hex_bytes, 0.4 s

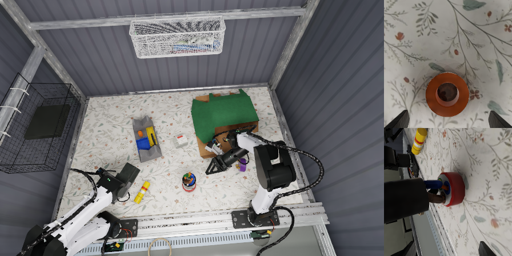R 70 887 291, -76 50 -41, 39 86 34, 61. L -349 916 235, -39 87 30, 60 -1 80, 79. Camera 962, -1 86 51, 100 1 0

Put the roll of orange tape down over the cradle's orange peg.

8008008008008008005B381C82A81B82981276F266
